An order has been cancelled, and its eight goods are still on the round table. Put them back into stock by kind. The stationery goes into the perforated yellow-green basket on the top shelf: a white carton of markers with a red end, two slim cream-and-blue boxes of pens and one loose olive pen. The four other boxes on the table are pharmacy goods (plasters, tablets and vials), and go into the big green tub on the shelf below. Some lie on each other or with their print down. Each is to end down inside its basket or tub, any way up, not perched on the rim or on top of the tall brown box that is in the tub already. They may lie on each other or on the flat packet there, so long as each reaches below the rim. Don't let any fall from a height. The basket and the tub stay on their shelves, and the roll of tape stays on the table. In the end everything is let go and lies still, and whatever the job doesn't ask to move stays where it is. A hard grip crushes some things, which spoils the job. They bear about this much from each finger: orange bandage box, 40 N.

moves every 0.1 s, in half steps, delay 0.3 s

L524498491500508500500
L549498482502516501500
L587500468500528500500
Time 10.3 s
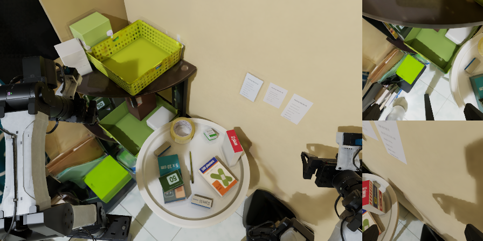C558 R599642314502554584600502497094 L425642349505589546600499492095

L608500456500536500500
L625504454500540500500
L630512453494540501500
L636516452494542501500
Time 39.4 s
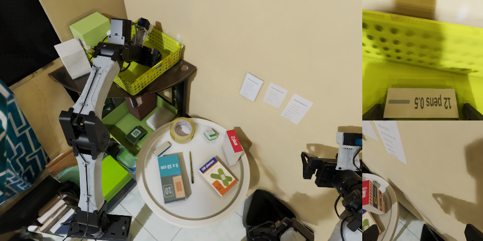C558 R599642314502554584600502497094 L473646426543559568586496449091

L464300425548506489494
L469348394536508499489
L472384374525510506489
L474414348518510513489
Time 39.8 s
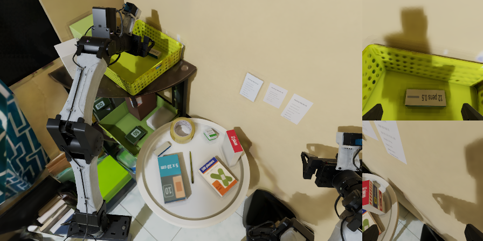C558 R599642314502554584600502497094 L467627421546547575586495450087

L475426334515512516489
L475446326513512520489
L476460329510512523489
L481480338509512524489
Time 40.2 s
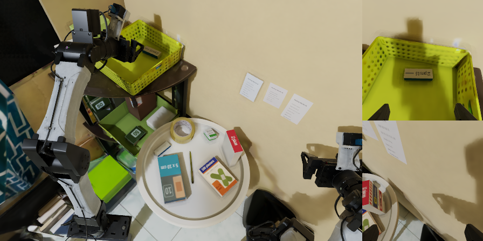C558 R599642314502554584600502497094 L462620403547549574586496448071

L483494350509512524489
L489514372509510524491
L496526392510510523495
L511548418510512523500
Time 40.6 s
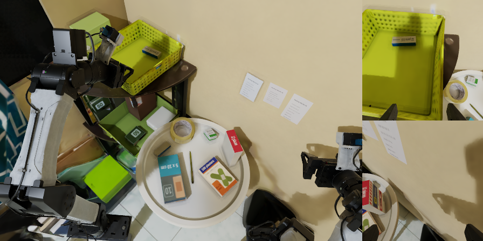C558 R599642314502554584600502497094 L459622376545558568583500444054

L525564436509514522500
L539580462506518522500
L548584483508518519500
L558582503512520517500
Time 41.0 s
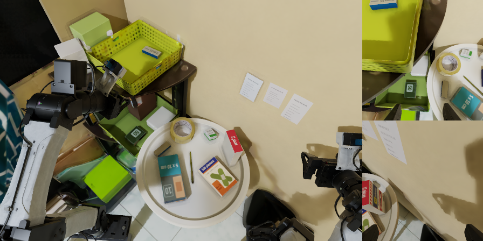C558 R599642314502554584600502497094 L459637357542569559580503440048

L565580514515522514500
L571574528516522509500
L576580542514524508500
L577586550510526507500
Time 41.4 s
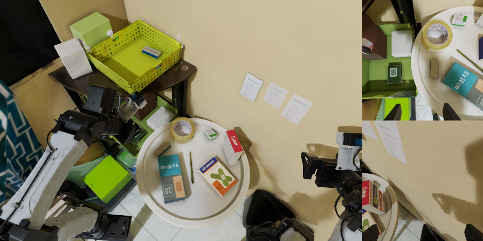C558 R599642314502554584600502497094 L467662348539581543571503430048

L580590553508530506500
L570582557508528503500
L561576558506528499500
L545554556507522498500
